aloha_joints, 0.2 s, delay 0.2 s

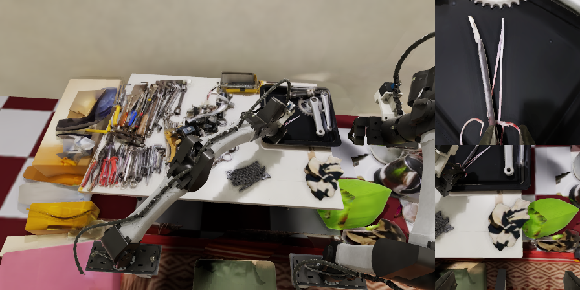R joints -13 77 97 -84 -6 -11, 275 -346 305, 45 1 -89, 0 -100 -1, 93. L joints -45 159 143 -30 1 2, 487 -185 31, 48 -51 -72, -73 -68 -1, 22. Camera -122 21 842, 54 3 -84, 6 -100 1
[-0.782, 2.778, 2.496, -0.517, 0.021, 0.036, 0.24, -0.227, 1.352, 1.700, -1.461, -0.106, -0.195, 1.00]

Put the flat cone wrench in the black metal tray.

[-0.767, 2.408, 2.090, -0.465, 0.005, 0.015, 0.24, -0.227, 1.352, 1.700, -1.461, -0.106, -0.195, 1.00]
